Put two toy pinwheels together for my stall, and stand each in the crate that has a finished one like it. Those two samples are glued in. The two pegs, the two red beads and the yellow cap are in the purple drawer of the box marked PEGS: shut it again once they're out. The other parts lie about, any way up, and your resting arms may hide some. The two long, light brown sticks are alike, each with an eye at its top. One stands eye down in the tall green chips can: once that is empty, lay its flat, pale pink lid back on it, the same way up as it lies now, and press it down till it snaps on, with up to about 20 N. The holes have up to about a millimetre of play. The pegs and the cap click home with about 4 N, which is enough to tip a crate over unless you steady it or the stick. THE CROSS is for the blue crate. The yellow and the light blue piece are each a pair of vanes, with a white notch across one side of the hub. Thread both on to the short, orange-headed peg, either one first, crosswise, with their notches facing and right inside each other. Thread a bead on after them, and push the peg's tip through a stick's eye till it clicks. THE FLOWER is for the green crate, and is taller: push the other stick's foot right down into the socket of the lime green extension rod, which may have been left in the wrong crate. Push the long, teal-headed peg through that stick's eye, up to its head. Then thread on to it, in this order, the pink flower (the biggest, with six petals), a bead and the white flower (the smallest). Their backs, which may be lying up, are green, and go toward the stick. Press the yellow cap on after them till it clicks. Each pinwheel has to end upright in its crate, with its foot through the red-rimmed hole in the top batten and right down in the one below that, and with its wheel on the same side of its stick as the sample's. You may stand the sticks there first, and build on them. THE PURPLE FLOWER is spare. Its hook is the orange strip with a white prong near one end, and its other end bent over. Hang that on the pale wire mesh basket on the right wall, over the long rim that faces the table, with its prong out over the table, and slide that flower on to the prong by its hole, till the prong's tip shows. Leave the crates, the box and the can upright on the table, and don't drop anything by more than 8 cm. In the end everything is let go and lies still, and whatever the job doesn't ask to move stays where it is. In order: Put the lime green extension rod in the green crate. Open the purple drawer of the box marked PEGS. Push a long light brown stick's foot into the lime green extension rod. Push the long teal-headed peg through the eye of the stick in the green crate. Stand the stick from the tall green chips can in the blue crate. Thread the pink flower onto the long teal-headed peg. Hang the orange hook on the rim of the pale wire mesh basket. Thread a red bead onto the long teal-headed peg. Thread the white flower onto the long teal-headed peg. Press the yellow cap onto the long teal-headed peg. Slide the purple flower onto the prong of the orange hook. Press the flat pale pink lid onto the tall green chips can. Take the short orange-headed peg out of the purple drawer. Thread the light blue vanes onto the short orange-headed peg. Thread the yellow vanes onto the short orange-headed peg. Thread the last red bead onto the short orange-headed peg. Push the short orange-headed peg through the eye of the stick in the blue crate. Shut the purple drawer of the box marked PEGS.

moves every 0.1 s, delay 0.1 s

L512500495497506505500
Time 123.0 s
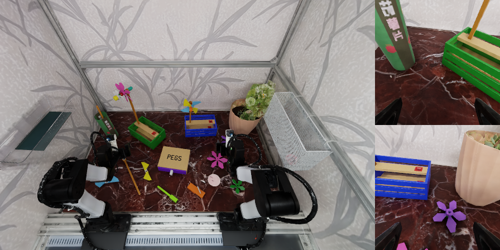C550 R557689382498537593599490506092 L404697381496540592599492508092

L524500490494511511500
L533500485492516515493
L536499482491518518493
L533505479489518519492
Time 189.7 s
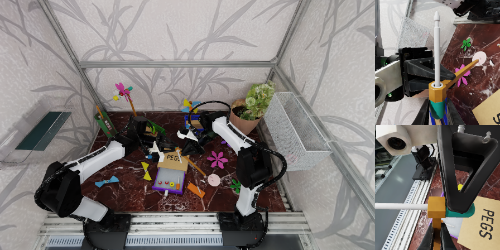C550 R495661341421548462476533591008 L489654348596525490473588462019

R500509519506503499492 L503490486499507497490
R500509519506503499492 L503490485499507497490
R500509519506503499492 L503490485499507497490
R500509519506503499492 L503490485499507497490
R500505511504502500492 L500496496500502499490
R500501503502501501492 L498501506501497501490
R500501503 L498501506501497501518
R500501504 L498500505501498501518
R500501505 L499500504501498501516
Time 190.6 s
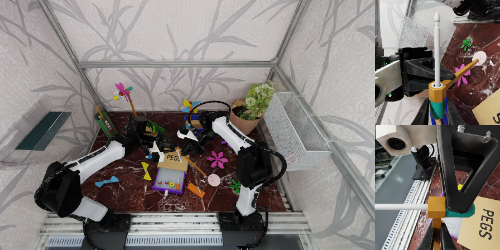C550 R495661342421548462476532592008 L489654348596525490473588462035

R500501503 L499500504
R499501502 L499500504
R499501501 L499500504
R500495493503503501492 L488501513
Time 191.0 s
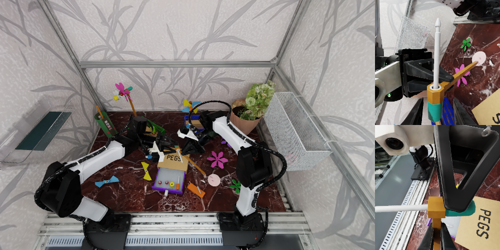C550 R495661343420548463476531592008 L489654348596525490473588461036

R501489483504505502492 L477501522
R497483490506509504492 L467501531499494501500
R492477505509511507492 L463501533496492501500
R486479518510512508492 L465502528494491501500
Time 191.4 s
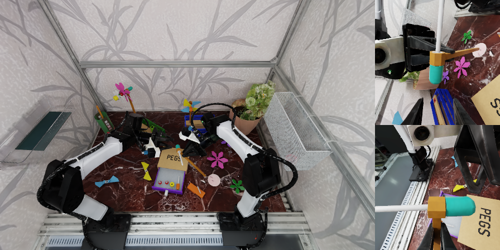C550 R495657340417548472483525595008 L481655356596526496475588460036

R482480525508512510492 L465501526492488500500
R481475529508513512492 L464500526491484499500
R483474525508511511492 L471500520491486499500
R482466525509511513492 L469499519490484498500
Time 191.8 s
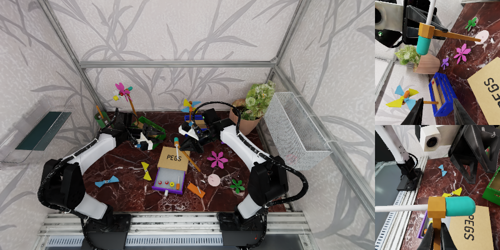C550 R492653347410542486494519598008 L470656365596527508481584450036

R480461526510511515492 L466496520491481497500
R484467520509508512492 L472495517493484498500
R482466522511510513492 L469493518494481497500
R479464525513512514492 L467492520493479496500
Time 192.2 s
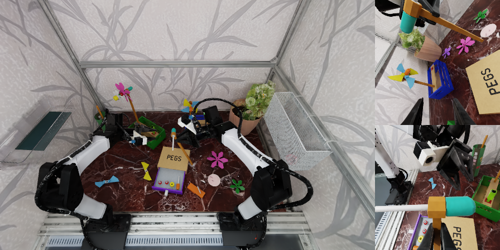C550 R487646354406533496501513599008 L461656369595526520491579440036

R473467530515516515492 L459492521491475495500
R469467537517520515492 L455490523491473494500
R467475542518524514492 L456489521492473492500
R466483545518527513492 L457489520492474491500
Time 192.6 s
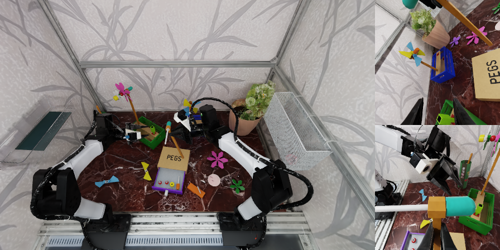C550 R479641360403522510511503599008 L449655374589524539510572432036

R475490540514523510492 L469491516495480493500
R477489542511524509492 L471490515497481494500
R477481545511525510492 L471490514497481494500
R476476542511523511492 L470491513497481494500
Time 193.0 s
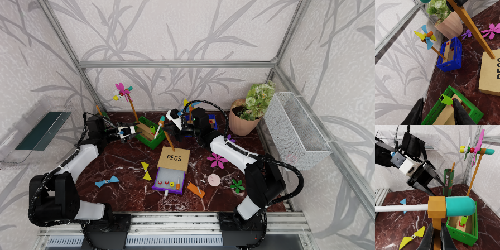C550 R470643369406517529529497596008 L441654377582522553527566430036

R475467544510521512492 L470490514498481493500
R478457545510520513492 L471491514498481493500
R479450546509520513492 L470492514499480493500
R485457535508516512492 L475490511500484495500
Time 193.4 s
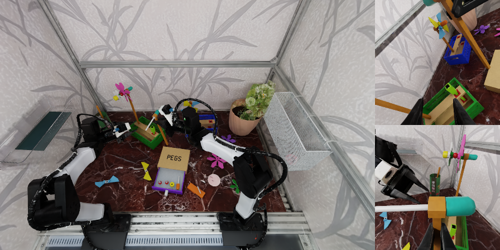C550 R462639380410511542542494591008 L433654380574520564543559432036

R486460532506514511492 L475489511501484495500
R485462534504513510492 L474489512501483494500
R481459538504513510492 L471491513501481494500
R486467529503511508492 L476491510501484495500
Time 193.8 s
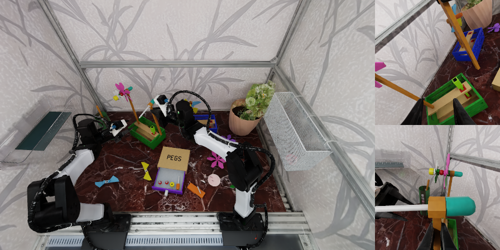C550 R456630390413503549549494587008 L428654383566519572554554436036

R485481530501511508492 L473490512502482494500
R482492535499512508492 L469489514502479493500
R482495534499512508492 L470489513502480493500
R489497523500510506492 L466489515502477492500
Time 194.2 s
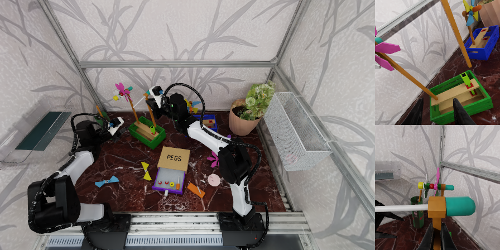C550 R450628399416500555555497584008 L422654386556518581566548443036

R497493511501508505492 L463489517503474491500
R501484506503506506492 L459491520503471489500
R502481505504506506492 L458492522503469489500
R501481504504505506492 L459494524504468488500
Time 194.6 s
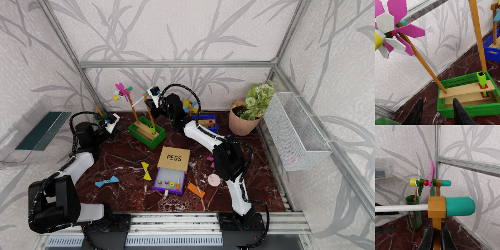C550 R449631401417502556556499583008 L414653390539515591581541458036

R501481504504505506492 L461498525504468489500
R501481503504504506492 L463501524504468489500
R500485502504503505492 L466501523505468489500
R500491502502502503492 L466498520506467489500
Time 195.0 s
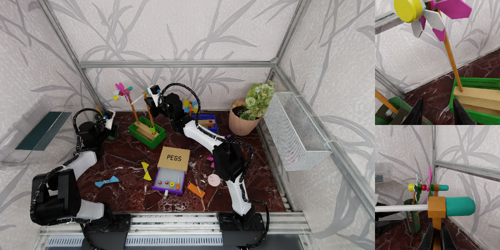C550 R449627401420497559559499580008 L406657397515515598593532481036

R500497502 L465496517507466489500
L464492515508466490500
R499504501 L463489513509466490500
R499505500 L462485512509466490500
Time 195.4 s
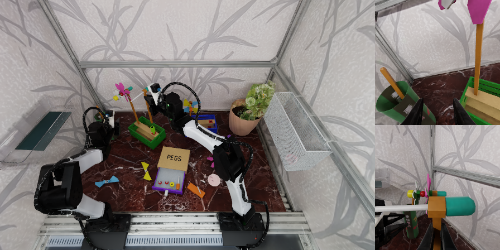C550 R449625402420495560561499580008 L400662402489517598597524506036

R499505500 L462483510509466489500
R500503500 L460480509507466489500
R500502500 L458482508504467489500
R500503499 L467488504502474492500
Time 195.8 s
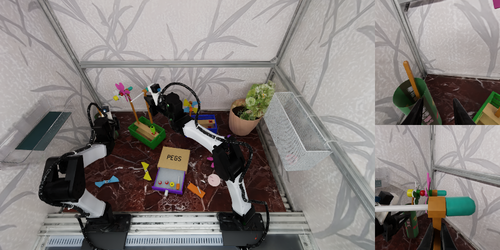C550 R449625402420495560561499580008 L391658406464515592593514534036

R500503499 L471495505501480494500
R500503499 L475502505500485496500
R500502500 L476501509500488497500
R500503500 L479498508501490497500
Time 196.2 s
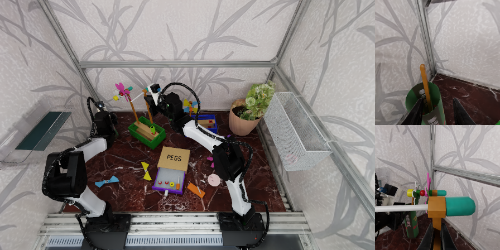C550 R449625402420495560561499580008 L386659409453519586588511545036

R500502500 L479494506502490498500
R500502499 L479493505502491498500
R500502500 L480494505502491499500
R500502500 L481495505502491499500
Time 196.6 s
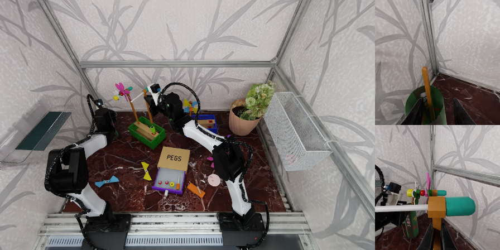C550 R449626402420495560561499580008 L384658412450521584587509549036

L481496504502491499500
L483496503502492499500
L484495501502493500500
L486494500503494500500
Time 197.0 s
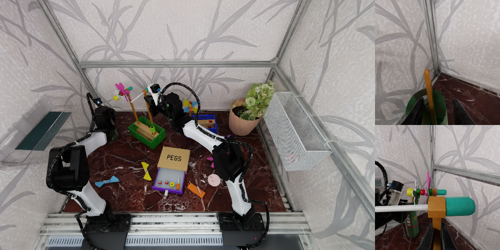C550 R449626402420496560561499580008 L382659413448522583585509551036

L488494500503494501500
L488493500503494501500
L488493500503495501500
L490493500503496500500
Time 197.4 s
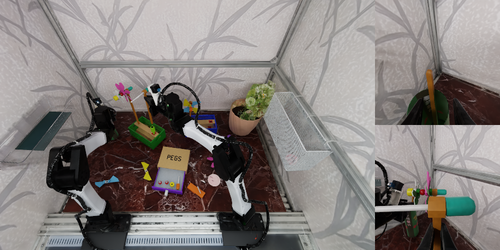C550 R449626402420496560561499580008 L380659413446522581584509553036

L493494500503497500500
L497495501503498500500
L500497501
L501498501
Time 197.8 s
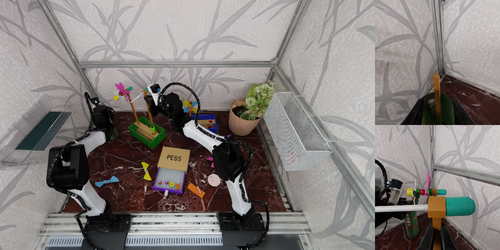C550 R449626402420496560561499580008 L378658413444521580582508556036

L502498501
L502499501
L502500501
hold
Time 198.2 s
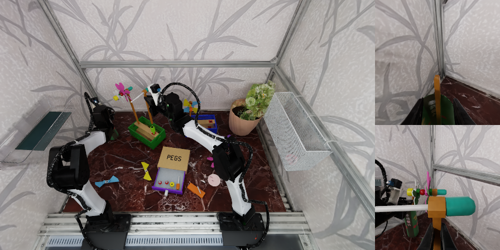C550 R449626402420496560561499580008 L378657413443520580582508556036

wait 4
R497505501498501499492 L497502505
R493510501496503498492 L492503510499499500500
R493513501496502498492 L490504514
R494513501497502498492 L488504513499498500500
R497509502 L487504508
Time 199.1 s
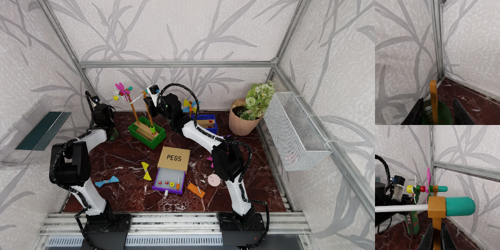C550 R448629402421499561561500579008 L377658417443519580582507557036

R499504503 L488504506499498499500
R500503502 L489504505
R499503502 L491504504
R499503502 L491506504498499498500
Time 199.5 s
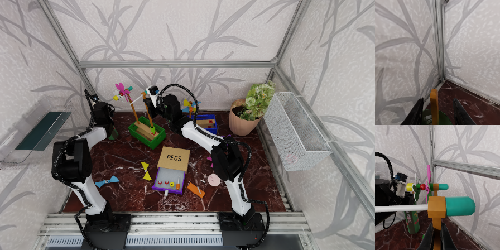C550 R448629402421499561561500579008 L374658420442519579581506558036

R499503502 L491507504498499497500
R499503501 L491507504498499497500
R499502501 L493507502497499498500
L495508500497499498500
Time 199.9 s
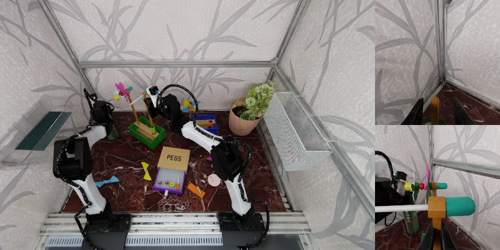C550 R448630402422500562562500578008 L373658421441519578580505559036

L496507499496500499500
L497507498497500499500
L497507498497500499500
L497507498497500499500
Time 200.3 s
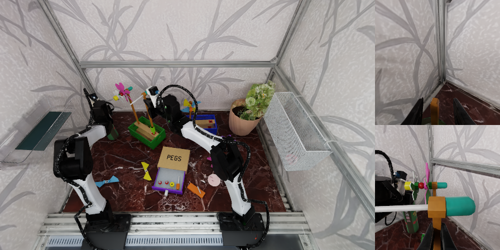C550 R448631402422500562562500578008 L373658422441520578580504559036

L497506499
L497504499
L499502500
hold
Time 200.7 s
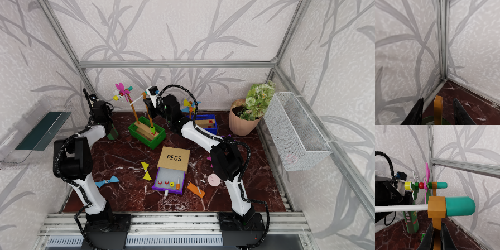C550 R448631402422500562562500578008 L372660421441522577580505560036

hold
hold
hold
hold
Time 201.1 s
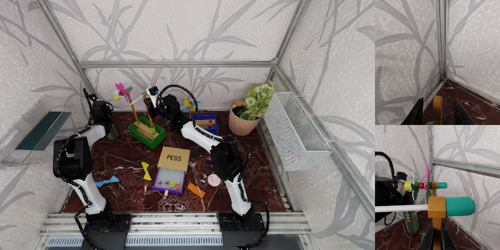C550 R448631402422500562562500578008 L372660421441522578580505559036

hold
R500499499501501501492 L500500500500500500464
R500501498 L500500500500500500464
R499502499 L500500500500500500485
R500504499 L500500500500500500490
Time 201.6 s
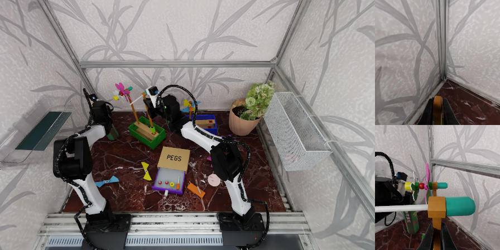C550 R447630402422500562562500578008 L372660421441522578580505559010

R501507501 L500500500500500500490
R501511501 L500500500500500500490
R501513501
R501514501
